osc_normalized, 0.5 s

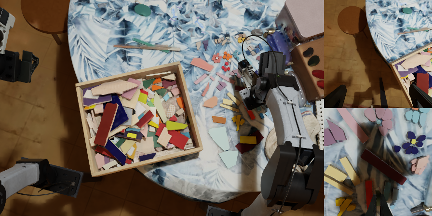R 408 -269 47, 15 -2 -99, 62 -78 11, 7. L 274 360 327, 51 1 -86, 2 -100 0, 92. Camera 91 -43 984, 22 5 -97, 24 -97 0

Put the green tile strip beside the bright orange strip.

[0.003, 0.002, -0.001, -0.001, 0.003, 0.003, 0.94, 0.000, 0.000, 0.000, 0.000, 0.000, 0.000, -1.00]
